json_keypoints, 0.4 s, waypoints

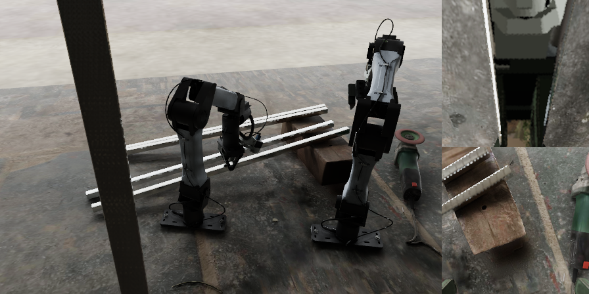R 272 -278 306, 47 -2 -88, -1 -100 2, 92. L 220 144 74, -5 -1 -100, -88 -47 4, 22. Camera -855 15 836, 84 13 -53, 15 -99 0
{"right": {"points": [216.4, -275.5, 412.1, 273.1, -221.7, 305.2, 271.7, -333.9, 306.9]}, "left": {"points": [225.7, 144.8, 193.6, 201.7, 134.2, 74.7, 238.5, 153.8, 72.8]}}

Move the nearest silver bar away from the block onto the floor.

{"right": {"points": [216.3, -275.5, 412.2, 273.1, -221.7, 305.2, 271.7, -333.9, 306.9]}, "left": {"points": [207.1, 192.9, 232.0, 197.6, 187.5, 112.1, 215.2, 197.1, 111.9]}}
